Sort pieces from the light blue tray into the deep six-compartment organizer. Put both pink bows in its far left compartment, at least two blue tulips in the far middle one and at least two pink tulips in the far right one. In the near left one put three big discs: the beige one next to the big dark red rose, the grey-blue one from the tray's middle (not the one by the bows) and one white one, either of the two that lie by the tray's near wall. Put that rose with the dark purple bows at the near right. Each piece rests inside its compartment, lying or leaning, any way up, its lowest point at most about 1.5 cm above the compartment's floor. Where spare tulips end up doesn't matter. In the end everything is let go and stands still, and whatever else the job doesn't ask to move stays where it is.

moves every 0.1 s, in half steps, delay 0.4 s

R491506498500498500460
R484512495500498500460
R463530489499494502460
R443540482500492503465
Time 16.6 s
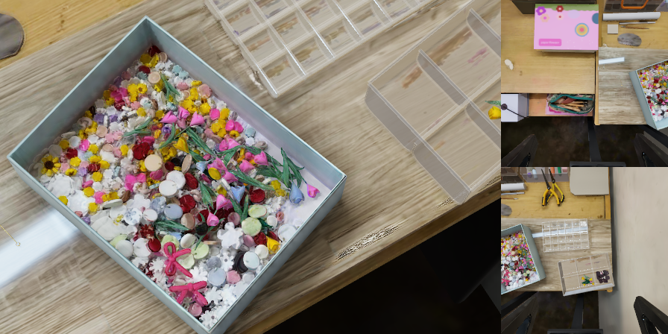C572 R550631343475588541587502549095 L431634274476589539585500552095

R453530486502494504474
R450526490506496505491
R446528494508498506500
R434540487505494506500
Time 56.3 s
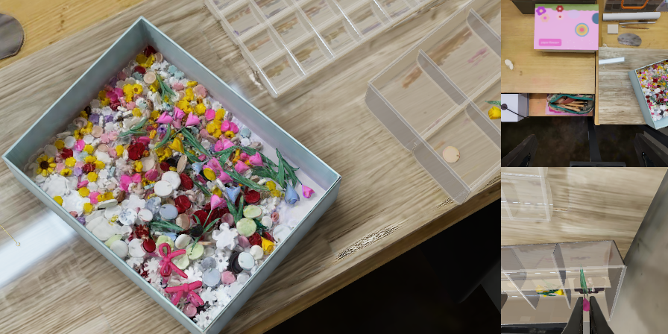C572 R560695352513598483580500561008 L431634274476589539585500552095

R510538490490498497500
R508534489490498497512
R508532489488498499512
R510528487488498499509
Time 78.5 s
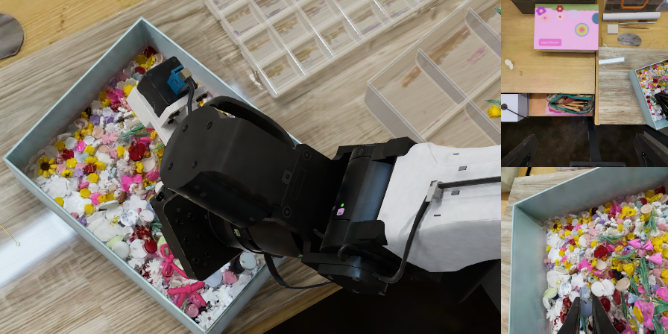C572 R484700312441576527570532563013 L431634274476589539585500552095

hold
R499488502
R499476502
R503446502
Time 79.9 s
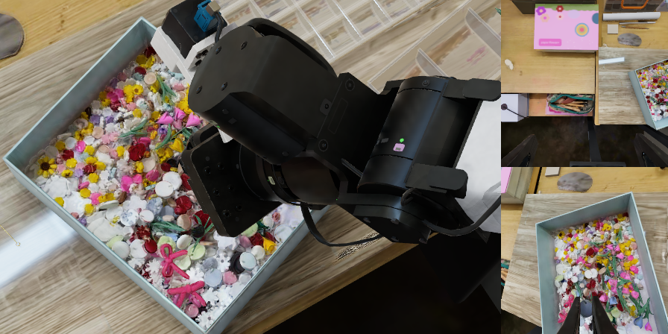C572 R493685315446581524573529562013 L431634274476589539585500552095

R594502499478490466500
R595502497477490465500
R591502496478490466500
R592502498477490465500
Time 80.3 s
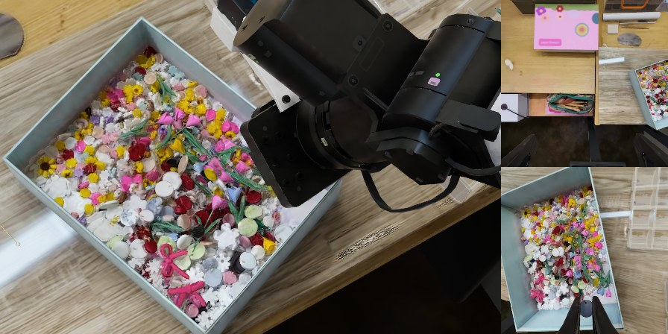C572 R506686319461590517577522559013 L431634274476589539585500552095

R596504496475490463500
R592508495474490462500
R596510496472490461500
R598510497473490459500
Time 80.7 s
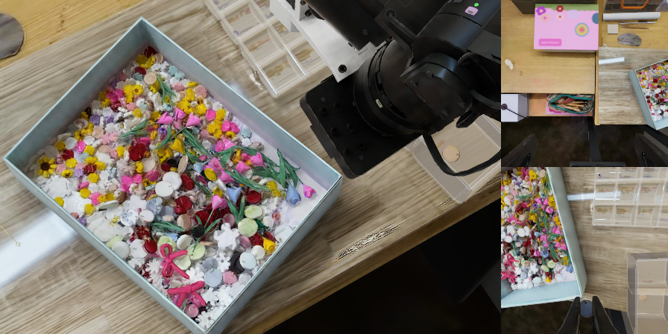C572 R520685321475596510580515559013 L431634274476589539585500552095

R592508498475492463500
R578532494479492469500
R562550492482492474500
R550562490484492478500
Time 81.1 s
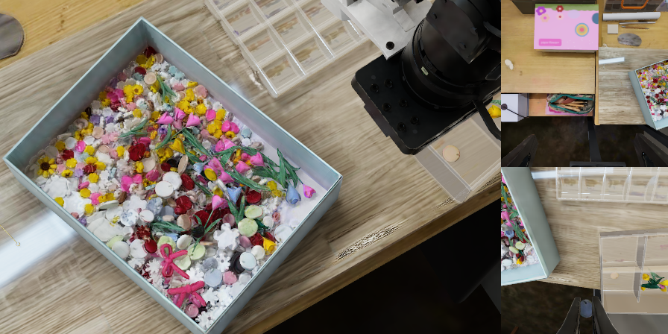C572 R532686324489599500580509559013 L431634274476589539585500552095

R538566489488494483500
R523558493493496490500
R514548495495498494500
R510542497494498495500
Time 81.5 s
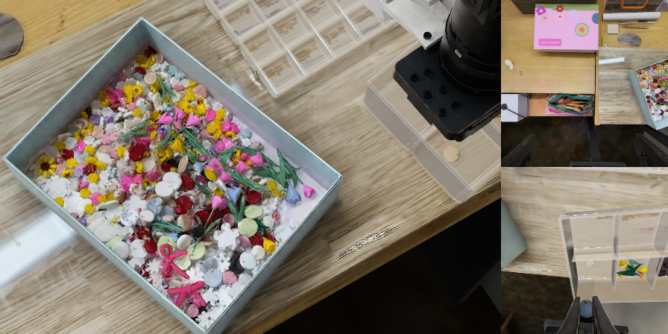C572 R542690325501600493580503560013 L431634274476589539585500552095

R510536497494500495500
R512526494494500495500
R514524491492500494500
R513524490492500494500
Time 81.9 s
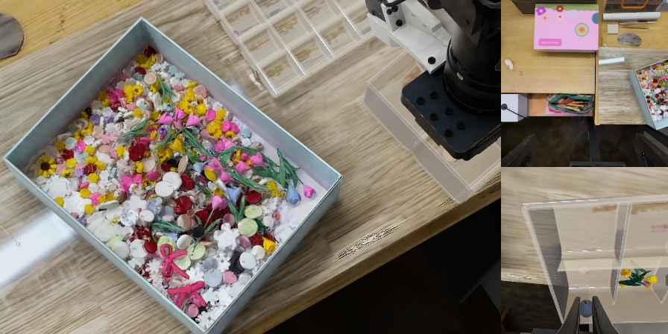C572 R544698324504600492579502561013 L431634274476589539585500552095

R514526488490500493500
R515528487490500493500
R515526487490500493500
R515522487490500493514
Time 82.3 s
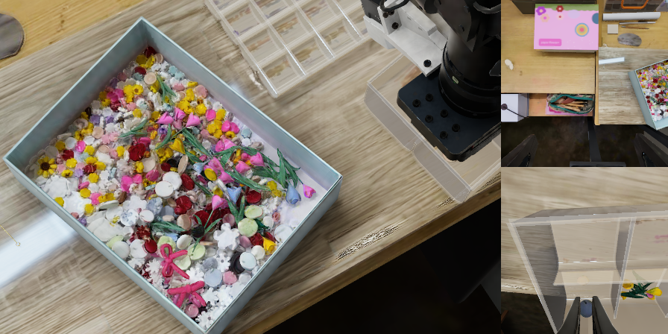C572 R544701325504600493579502562013 L431634274476589539585500552095

R515516487490500493511
R515514487490500493505
R517512485490500493500
R516512482490500493500
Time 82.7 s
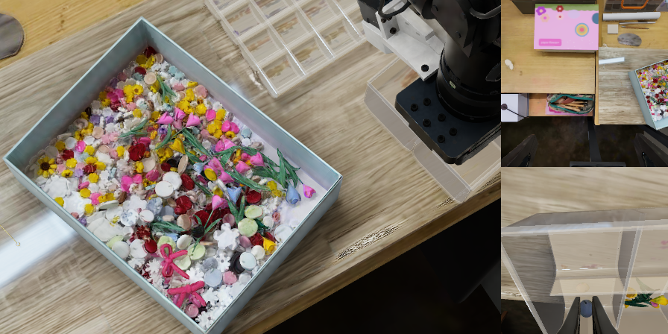C572 R544703325504600493579502562016 L431634274476589539585500552095

R516512482489500492500
R518510483489500492500
R517510485490500493500
R517510485490500493500
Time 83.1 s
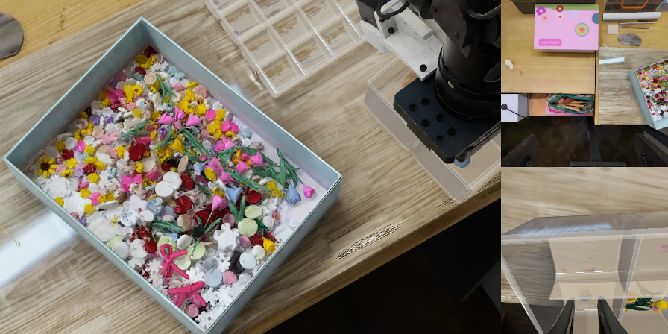C572 R543704326503600493578502562024 L431634274476589539585500552095

R517510485490502493500
R516510482489502492500
R516510482489502492500
R516510482489502492500
R518510483489502492500
R516510482489502492500
R515508484490502493500
R515506484492500494500
R514504485492500494500
R515504484492500494500
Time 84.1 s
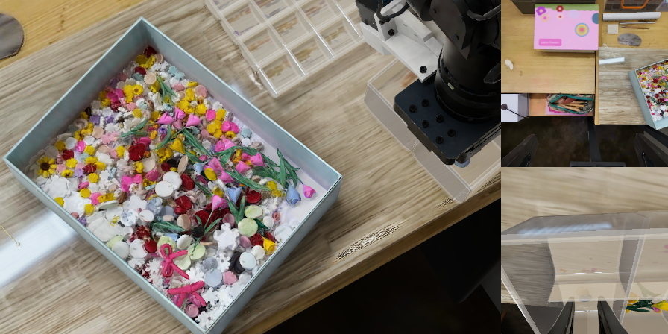C572 R544704326504600493578502562024 L431634274476589539585500552095

R514504485492500494500
R514504485492500494500
R514504485492500494500
R514504485492500494500
R514504485492500494500
R513504487492500494500
R511504488495500494500
R508502493
R505502496
R502502497
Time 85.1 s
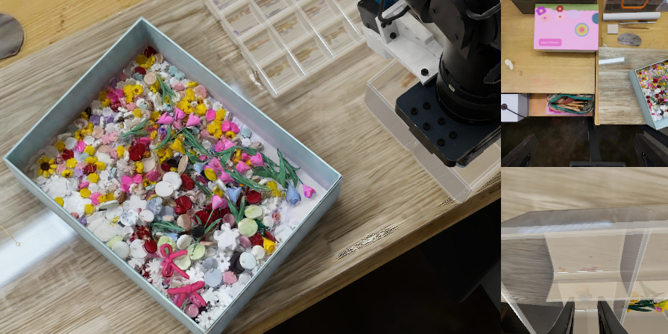C572 R544705325505599491579502562024 L431634274476589539585500552095

R502502497
R502502497
R502492497
R502480497
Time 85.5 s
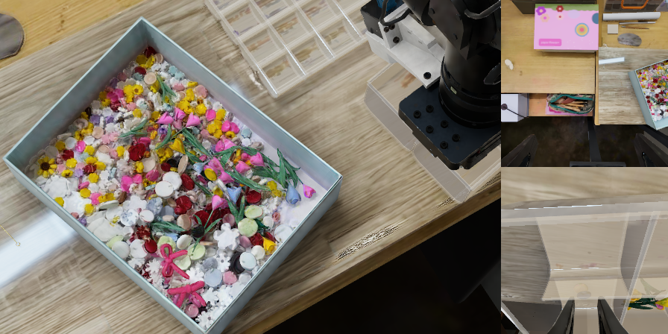C572 R545705324507599490579501562024 L431634274476589539585500552095

R502450497
R499420502
R472394497503498502500
R455386483502496501500
R436420461495496496500
R429454448492496494500
R427480444490500493500
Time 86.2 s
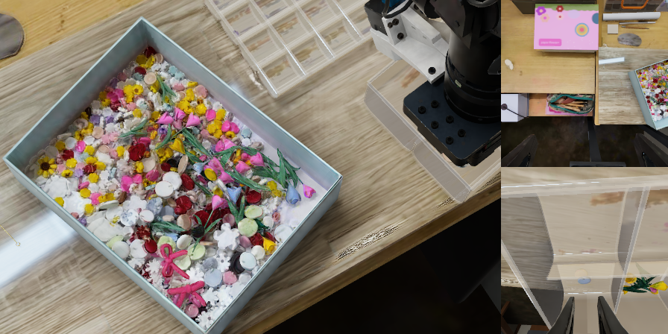C572 R546699324508599488579501562024 L431634274476589539585500552095

R449492461492504494500
R441492468495506496500
R433490466494506498500
R415490460494502498500
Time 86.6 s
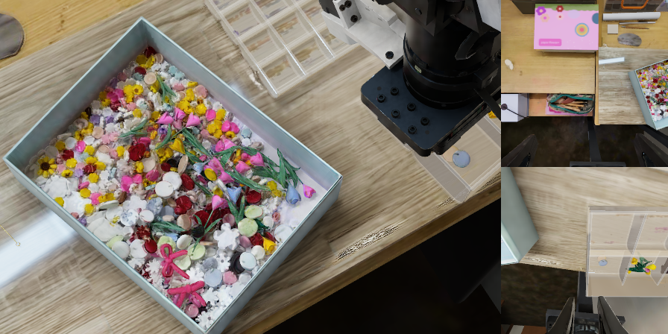C572 R537688321508599491574500567024 L431634274476589539585500552095

R434492467
R437492467496504499500
R434490465496504499500
R416492459495502496500
